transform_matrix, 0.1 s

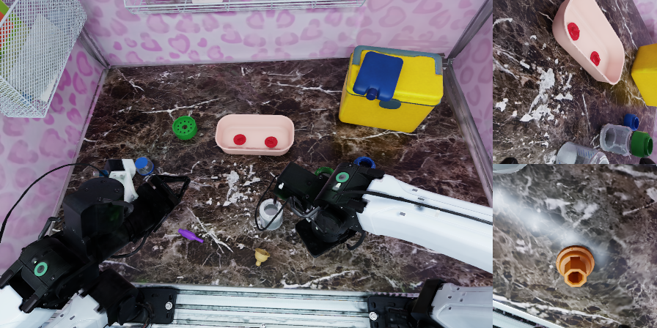R 136 -109 91, -1 -1 -100, 50 -86 0, 42. L 205 183 177, 71 -41 -58, 27 -60 75, 71. Camera -4 -8 699, 46 9 -88, 4 -100 -8
right matrix: 0.863 0.505 -0.011 0.136 0.505 -0.863 -0.012 -0.109 -0.015 0.005 -1.000 0.091; gripper: 0.042
left matrix: 0.655 0.272 0.705 0.205 0.687 -0.603 -0.406 0.183 0.315 0.750 -0.582 0.177; gripper: 0.071

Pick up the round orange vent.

right matrix: 0.864 0.503 -0.013 0.136 0.503 -0.864 -0.014 -0.108 -0.018 0.005 -1.000 0.081; gripper: 0.041
left matrix: 0.655 0.273 0.705 0.205 0.688 -0.603 -0.405 0.183 0.314 0.750 -0.583 0.177
